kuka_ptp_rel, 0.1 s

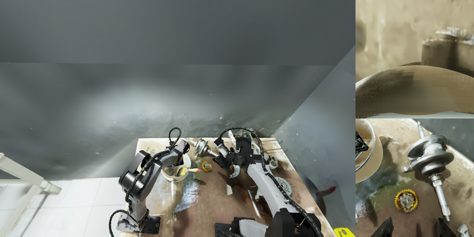R joints 3 75 53 -36 -25 -37, 316 -144 152, 46 44 -77, 72 -69 3, 52. L joints -29 102 55 -28 -15 -42, 327 101 20, 35 10 -93, 27 -96 0, 18. Camera -79 66 854, 68 4 -73, 9 -100 3

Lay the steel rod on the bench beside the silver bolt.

R: GRIP(52.8)
L: PTP_REL {A1 0.00, A2 0.42, A3 -0.43, A4 0.69, A5 0.00, A6 0.01}
L: GRIP(16.6)
